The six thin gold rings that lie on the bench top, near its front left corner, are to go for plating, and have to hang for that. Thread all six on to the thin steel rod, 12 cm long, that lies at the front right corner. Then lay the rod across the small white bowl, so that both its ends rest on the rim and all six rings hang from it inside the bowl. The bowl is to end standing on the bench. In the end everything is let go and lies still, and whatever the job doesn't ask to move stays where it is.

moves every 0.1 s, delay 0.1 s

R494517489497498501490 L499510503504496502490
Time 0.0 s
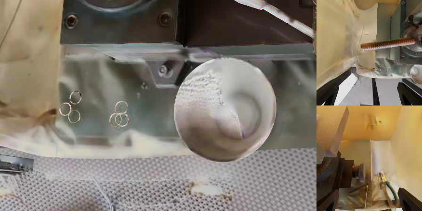C565 R550603283503557582600501496092 L380601292500587548600501498092

R488535478494495501490 L499521505508492503490
R490547467492498501479 L508535495509492502480
R492545462494501500484 L516536487511494501485
R510543466493508491474 L522534484513496500478
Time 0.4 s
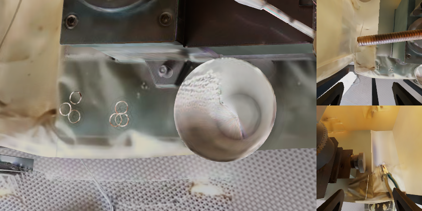C565 R550615277502563578600504494072 L382613289497589546600503502072

R527544471491513483482 L524535486513497499485
R527547488491515484479 L523538493513497498477
R522547502492516488488 L522541497513498497484
R512544518495512491484 L519546502511498497487
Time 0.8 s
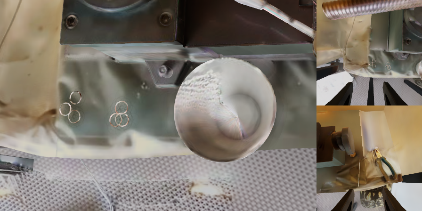C565 R553634268515571569598496483042 L391631281498587550600503499044

R506540530497509491490 L517548505510499498494
R504540533499506492487 L512543509508498498494
R502543533500504494492 L508537512507497498500
R504542523500505496500 L504524514508497498500
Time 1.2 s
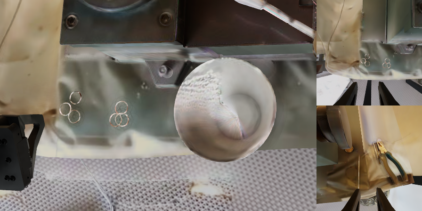C565 R549652275518576562598492482024 L396651277499587549600503497033

R505537517501504497500 L504519513507498499500
R509527511503505497500 L503515510505499499500
R508521510503504497500 L503513507503499500500
R505516507503502498500 L505506504501501499500
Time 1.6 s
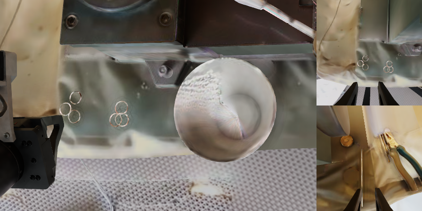C565 R547667278517579559598493481022 L396659278499586551600502498032

R502513506502501498500 L508498502500503497500
R500505507502499500500 L507495502501502497500
R498498509503497501500 L507494502502502497500
R499494509503497501500 L506494503502502498500
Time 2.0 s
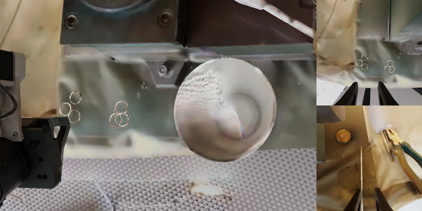C565 R547672278517580558598493481022 L397661278499587549600503498032

R499493509504497500500 L506494502502502498500
R499493509503498500500 L506494502502502498500
R500493508503498500500 L506494503502502498500
R500493508503498500500 L505494503502502498500
R500493508503498500500 L505494503502502498500
R500493508503498500500 L505494503502502498500
R500493508503498500500 L505494503502501497500
R500493508503498500500 L505494503502501498500
R500493508503498500500 L505494503502501498500
